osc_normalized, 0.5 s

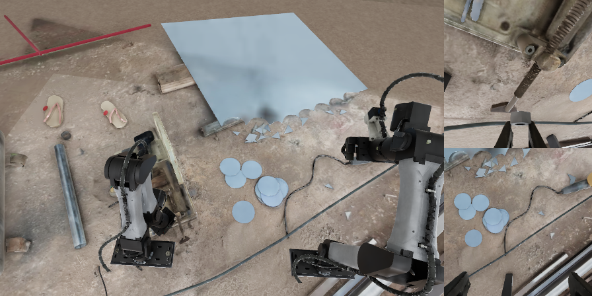R 277 -359 617, 48 -2 -88, -2 -100 1, 93. L 134 256 171, 8 -27 -96, 79 -57 23, 17. Camera -111 44 1224, 52 1 -85, 5 -100 2

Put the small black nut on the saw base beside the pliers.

[0.000, 0.000, 0.000, 0.000, 0.000, 0.000, -1.00, 0.114, 0.170, -0.028, -0.059, 0.050, 0.531, 1.00]
